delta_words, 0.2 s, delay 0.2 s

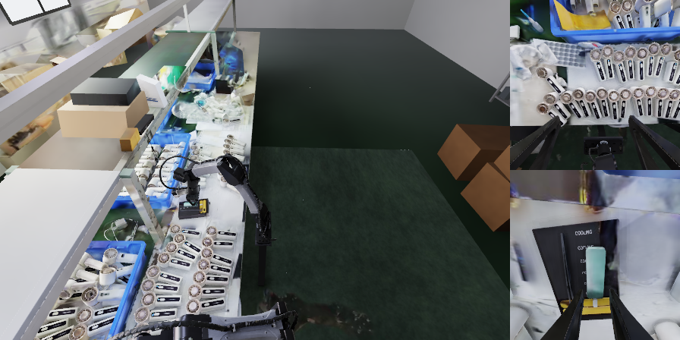R -347 1073 884, -14 99 -1, -6 0 100, 36. L -250 825 132, -45 89 3, 4 -1 100, 93. Camera 1137, 0 68 73, 100 0 0

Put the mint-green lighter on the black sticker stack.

R right 68 up 60 near 8 tipleft 3 open 41
